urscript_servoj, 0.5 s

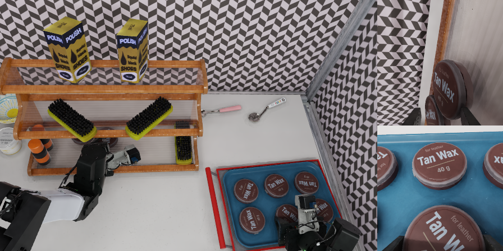R joints -32 65 11 9 -29 -25, 263 -372 47, 77 9 -63, 11 -99 -1, 72. L joints -24 120 55 41 -20 71, 500 148 58, 91 -3 -41, -40 -17 -90, 40. Camera 9 -3 895, 55 -11 -83, -6 -99 9
servoj([-0.5544, 1.1420, 0.1943, 0.1647, -0.5146, -0.4438]) # right
rq_move(58) # right
servoj([-0.4137, 2.0944, 0.9571, 0.7084, -0.3558, 1.2396]) # left
rq_move(146) # left

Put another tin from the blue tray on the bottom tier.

servoj([-0.4537, 0.8635, 0.3480, -0.2280, -0.4378, -0.3614]) # right
rq_move(73) # right
servoj([-0.4036, 2.1196, 0.9957, 0.6836, -0.3340, 1.2547]) # left
rq_move(145) # left
